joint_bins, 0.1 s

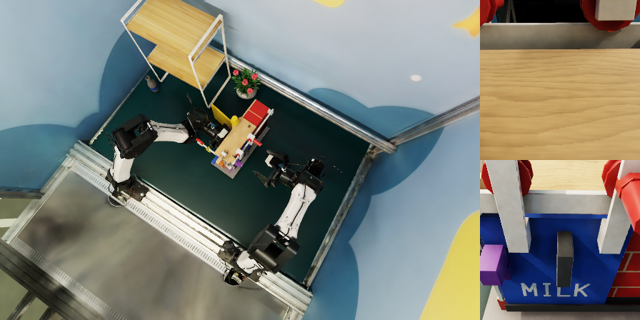R joints -4 112 85 -64 -72 -91, 375 -171 174, 6 94 -34, 100 -6 1, 91. L joints -23 127 67 60 70 1, 376 -36 136, -8 -100 0, -100 8 0, 41. Camera 183 -180 1007, 18 11 -98, 53 -84 1

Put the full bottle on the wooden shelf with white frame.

128 128 128 128 128 128 255 128 128 128 128 128 128 116
